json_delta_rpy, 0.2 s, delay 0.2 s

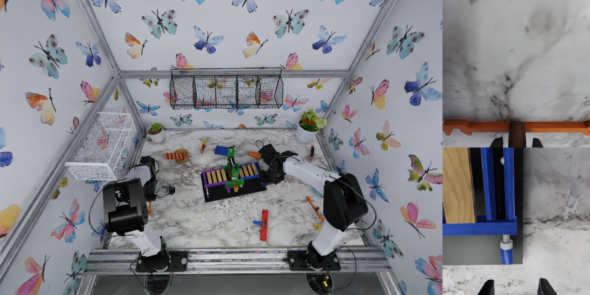R 324 -158 70, 18 3 -98, 19 -98 1, 34. L 264 414 27, -5 26 -96, -99 -14 1, 23. Camera -117 68 881, 63 0 -78, -1 -100 0

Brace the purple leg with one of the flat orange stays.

{"left": {"position": {"x": 0.5, "y": -0.6, "z": 8.1}, "rotation": {"roll": 0.0, "pitch": 0.2, "yaw": 0.0}, "grip": 0.00}}
